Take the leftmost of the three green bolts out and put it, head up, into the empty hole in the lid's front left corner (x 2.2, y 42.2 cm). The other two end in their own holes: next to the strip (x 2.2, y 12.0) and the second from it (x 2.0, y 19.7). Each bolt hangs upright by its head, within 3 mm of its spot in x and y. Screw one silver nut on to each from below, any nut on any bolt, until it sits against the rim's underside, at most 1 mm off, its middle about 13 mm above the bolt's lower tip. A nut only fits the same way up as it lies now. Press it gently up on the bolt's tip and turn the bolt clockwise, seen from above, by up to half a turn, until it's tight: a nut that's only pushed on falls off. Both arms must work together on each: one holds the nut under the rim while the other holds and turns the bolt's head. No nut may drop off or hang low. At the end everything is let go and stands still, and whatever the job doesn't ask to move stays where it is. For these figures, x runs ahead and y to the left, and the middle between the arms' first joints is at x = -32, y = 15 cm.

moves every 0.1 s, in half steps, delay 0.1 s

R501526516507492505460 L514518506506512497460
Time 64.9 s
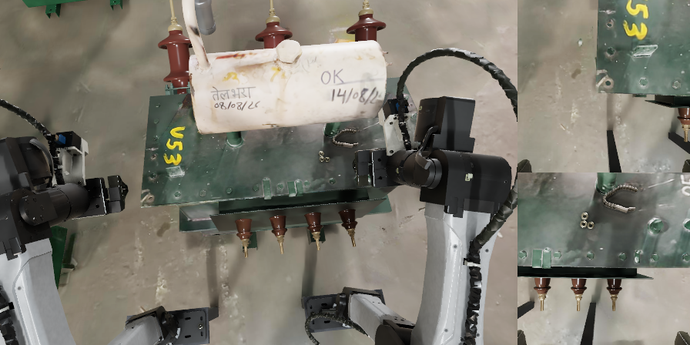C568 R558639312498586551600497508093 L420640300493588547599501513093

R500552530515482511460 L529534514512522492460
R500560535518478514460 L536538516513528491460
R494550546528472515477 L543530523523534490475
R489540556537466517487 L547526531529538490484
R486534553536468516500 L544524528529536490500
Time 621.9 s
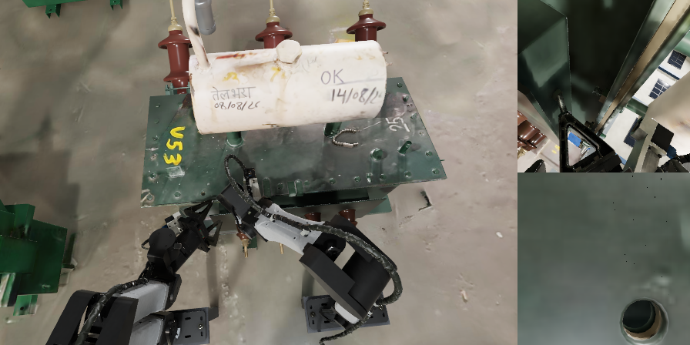C568 R492715313499587549600497508015 L466697306551538577480418553076

R477504502508502503490
R482504501504502504490
R486506502
R490506504
R491508505
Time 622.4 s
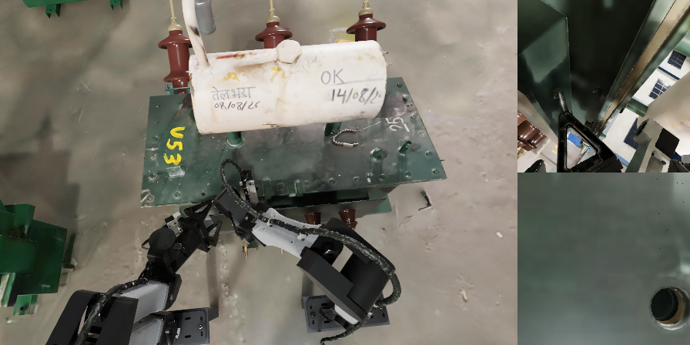C568 R490715312498585552600497508015 L466697306551538577480418553076

R491508505
R491508505
R491506505
R491506505
R493506504
R494506503
R494506503
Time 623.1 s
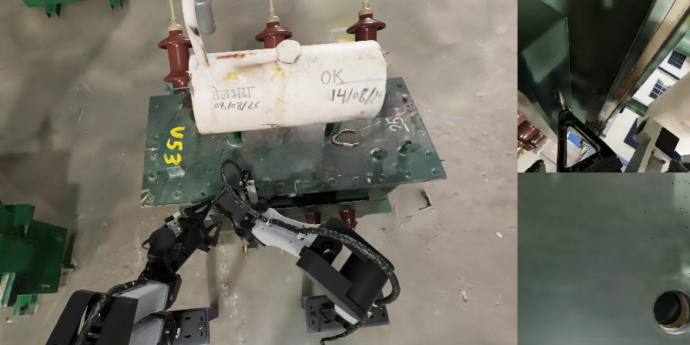C568 R490715313498585553600498507015 L466697306551538577480418553076

R494504503
R494506503
R494506503
R494504503
R494504503
R494504503
R494504503
R494504503
R494504503
R494504500
R496502498
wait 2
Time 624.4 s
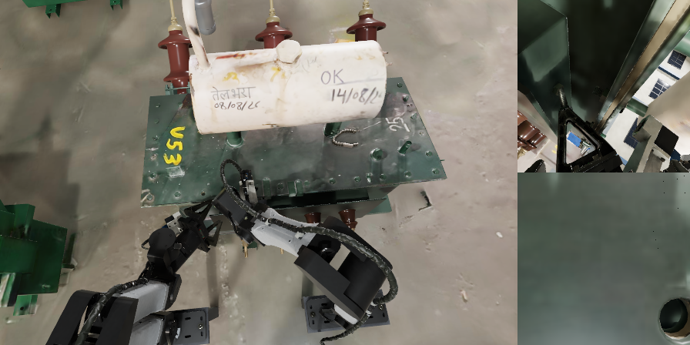C568 R489716313498585553600499506015 L466697306551538577480418553076

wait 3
L492498500507508510491
L482496498512514522491
L475492496516522529482
L476488492520528533482
L484492488518532535482
L487498482518534535482
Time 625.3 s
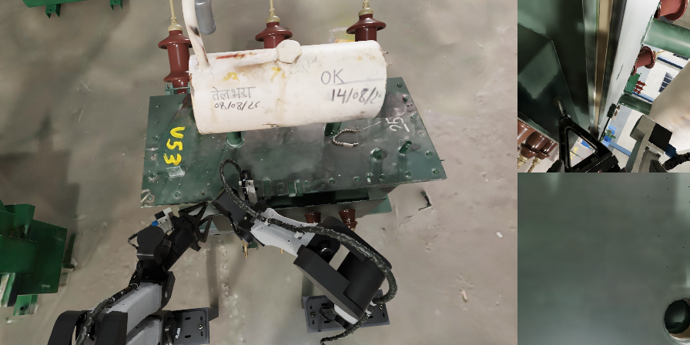C568 R489716313498584553600499507015 L460695306550538578494412547050

L491498481518536535482
L491496481522536534482
L495490483528536534488
L495488483531534534495
L499488487531530531500
